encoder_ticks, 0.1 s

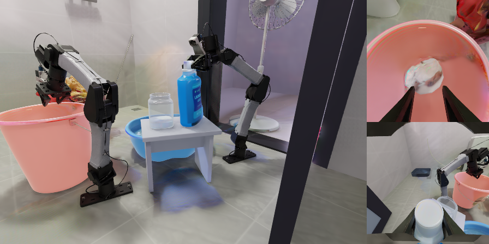R joints 71 75 108 -46 -42 -7, -4 -17 509, -40 90 -17, 92 40 -3, 44. L joints 35 76 110 -86 0 0, 226 514 362, 49 35 -80, 58 -82 0, 52. Camera -700 341 533, 85 -41 -32, -43 -90 0
2861,2898,3275,1526,1574,1966,44,2449,2915,3295,1068,2046,2048,52

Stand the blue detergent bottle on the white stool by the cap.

2864,2867,3222,1565,1521,1963,0,2449,2915,3295,1068,2046,2048,53
